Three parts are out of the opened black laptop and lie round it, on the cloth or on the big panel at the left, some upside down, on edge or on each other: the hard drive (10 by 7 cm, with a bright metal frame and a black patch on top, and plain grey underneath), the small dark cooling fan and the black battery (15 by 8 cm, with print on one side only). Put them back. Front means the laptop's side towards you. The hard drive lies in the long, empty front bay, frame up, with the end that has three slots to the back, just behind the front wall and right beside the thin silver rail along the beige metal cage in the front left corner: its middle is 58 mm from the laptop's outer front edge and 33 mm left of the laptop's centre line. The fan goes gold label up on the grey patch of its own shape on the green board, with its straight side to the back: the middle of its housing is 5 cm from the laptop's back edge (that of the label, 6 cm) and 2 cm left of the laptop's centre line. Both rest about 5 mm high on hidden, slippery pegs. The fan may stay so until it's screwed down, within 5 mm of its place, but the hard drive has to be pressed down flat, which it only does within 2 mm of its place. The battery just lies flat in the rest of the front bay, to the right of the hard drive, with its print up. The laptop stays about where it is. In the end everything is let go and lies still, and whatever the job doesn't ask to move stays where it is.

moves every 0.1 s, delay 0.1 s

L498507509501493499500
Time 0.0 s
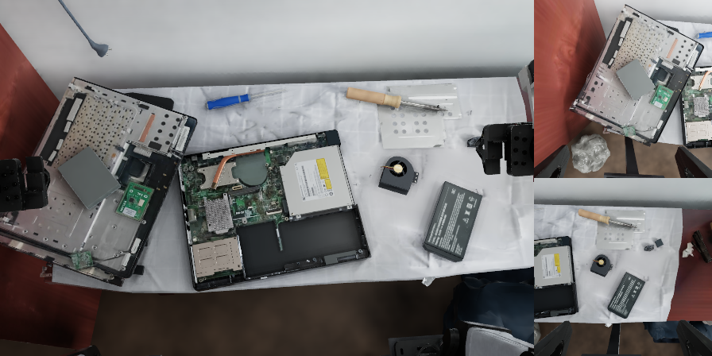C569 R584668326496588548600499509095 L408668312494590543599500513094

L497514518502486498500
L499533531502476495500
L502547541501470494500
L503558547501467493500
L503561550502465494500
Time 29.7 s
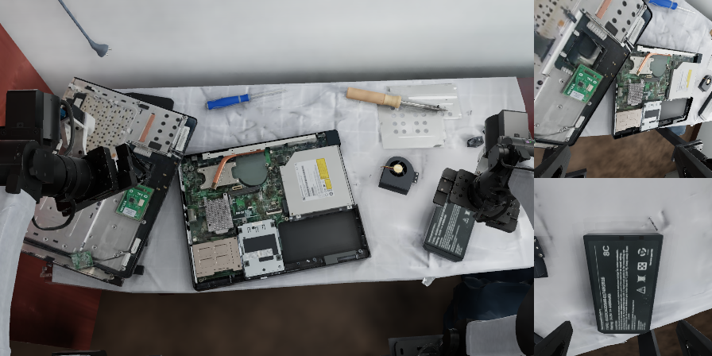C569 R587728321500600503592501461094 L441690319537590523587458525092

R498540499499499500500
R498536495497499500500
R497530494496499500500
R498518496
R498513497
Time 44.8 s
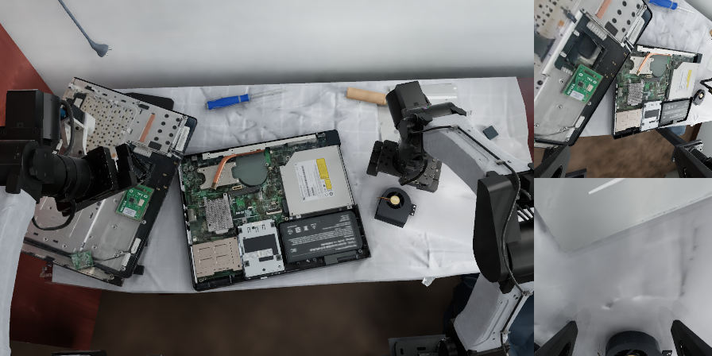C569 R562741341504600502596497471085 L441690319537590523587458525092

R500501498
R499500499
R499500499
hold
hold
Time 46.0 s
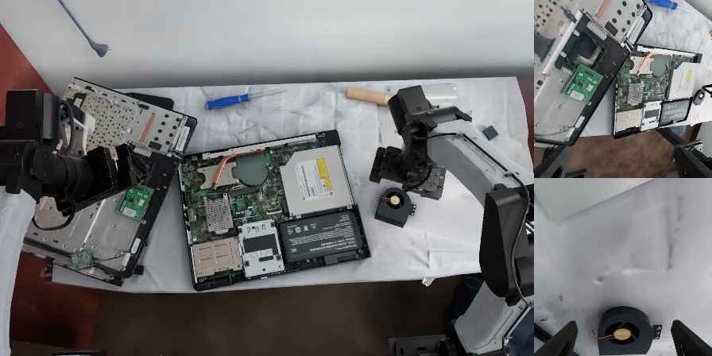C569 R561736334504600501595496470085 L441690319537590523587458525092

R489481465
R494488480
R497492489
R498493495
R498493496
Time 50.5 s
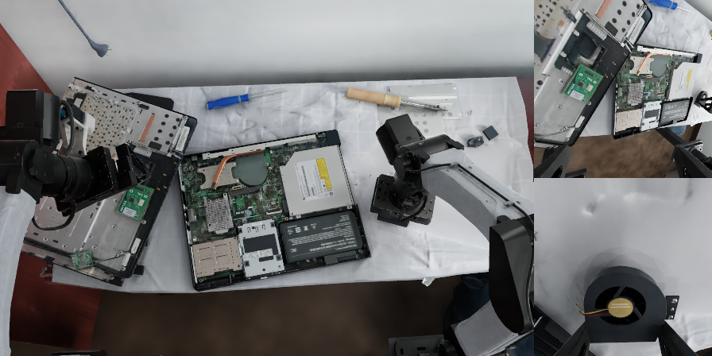C569 R558737323505600498598495479060 L441690319537590523587458525092

R479470508500452502490
R479475507499449502490
R479480507498449501490
R478484507497448501490
R478487507497448501490
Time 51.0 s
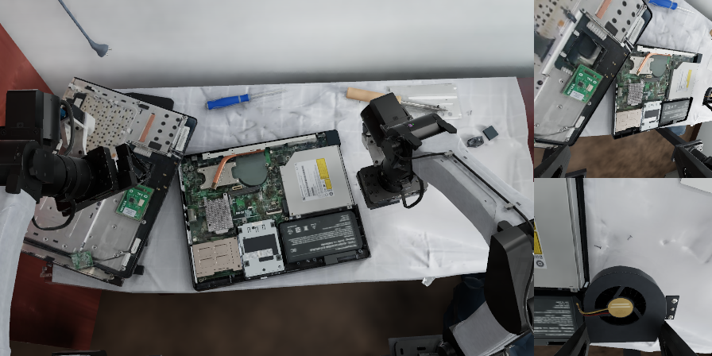C569 R550727326503600502594496534060 L441690319537590523587458525092

R477488507497448501490
R477489507498448502490
R476490507498447502490
R476492507498447502490
R475493507498447502490
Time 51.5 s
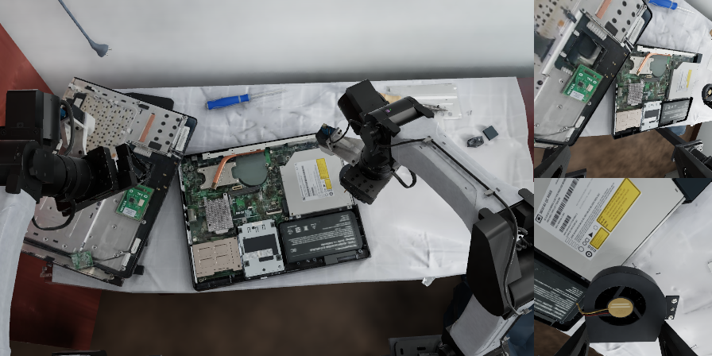C569 R542724329502600502556497583060 L441690319537590523587458525092

R475496507498447502490
R475497507498447503490
R474499507497447503490
R474500507497448503490
R473502507498447503490
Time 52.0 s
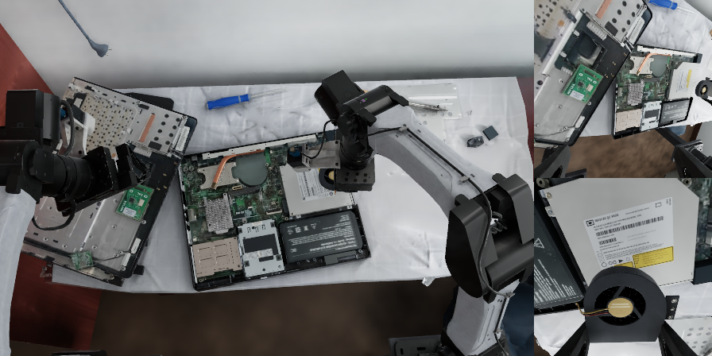C569 R535725334501600501489499599060 L441690319537590523587458525093

R474504505498447503490
R475506506498451503490
R475509507499456503490
R480513506500470504490
R484516503500481504490
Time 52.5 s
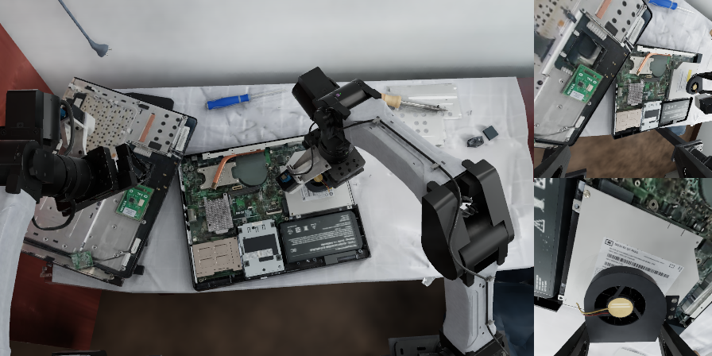C569 R529730337501600500438501579060 L441690319537590523587458525093

R489515501500491504490
R493517497499496503490
R495514494497498502490
R495510493497499502490
R494505494498499502490
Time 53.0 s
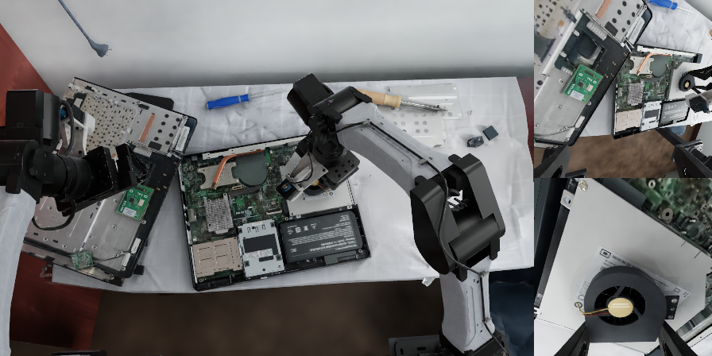C569 R528735338500600501433500575060 L441690319537590523587458525093

R495503494498499502490
R495503494498499502490
R495503494498499502490
R495503494498499502490
R495503494498499502490
R495503494498499502490
R495503494
R496503494
R498502495
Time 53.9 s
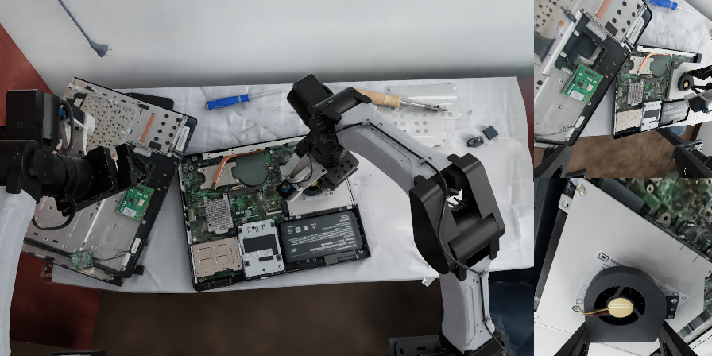C569 R527736338499600500433499574060 L441690319537590523587458525093

R498502495
R499502495
R499502495
R500502496
R500502496
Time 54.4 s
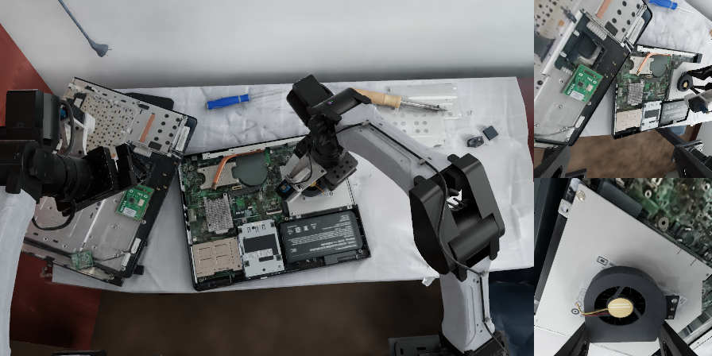C569 R527736338498600500433498574060 L441690319537590523587458525093

R501502496
R501501496
R501501497
R502501497
R502501497
R502501497
R502501497
R502501497
R502501497
R502501497
R502501497
R502501497
R502501498
R502501498
R502501497498500499523
R502501497498500499523
R503498495498500498521
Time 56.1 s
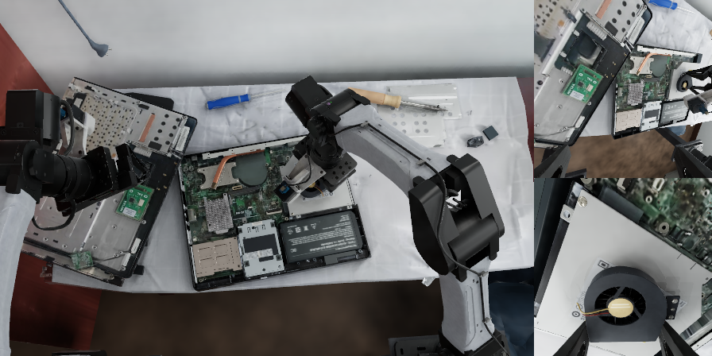C569 R527737336499600498432500573071 L441690319537590523587458525093

R502491502500501500500
R502477502500502500500
R502463501500504500500
R508451505503515503500 L499500502
R513444508508526506500 L499500503502500500500
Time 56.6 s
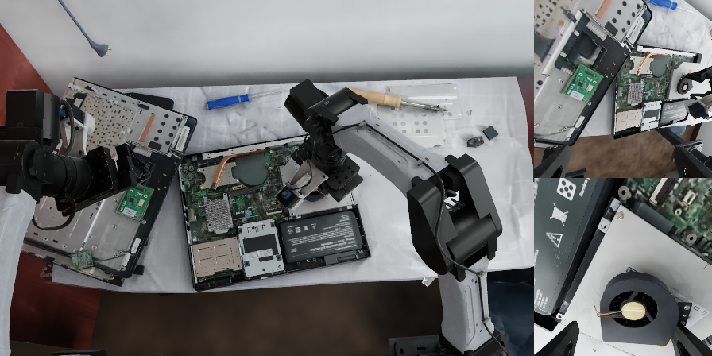C569 R528734333502600492433507573082 L441690319537590523587458525093

R532441503510543508500 L510504509504504503500
R547438500512556510500 L522509514507508506500
R560440495511564511500 L546520519511517510500
R561445494511567511500 L564530523512524513500
R558449492510566511500 L574537525513528514500
